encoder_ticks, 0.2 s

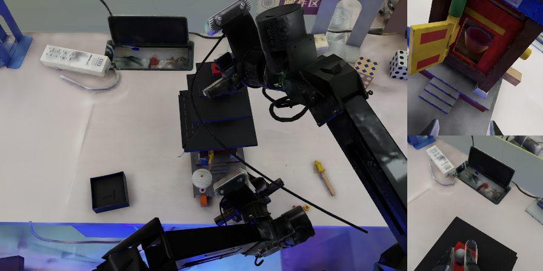R joints 32 106 122 -51 -7 -6, 431 -30 349, 63 52 -58, 64 -77 0, 9. L joints -68 135 96 -33 -72 -96, 330 -68 65, 90 29 -32, 40 -83 39, 42. Camera 0 -2 862, 48 1 -88, -1 -100 -1
2408,3258,3440,1468,1966,1982,9,1279,3586,3138,1673,1224,956,42

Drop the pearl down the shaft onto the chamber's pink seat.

2408,3251,3419,1482,1966,1983,4,1279,3586,3138,1673,1224,956,43
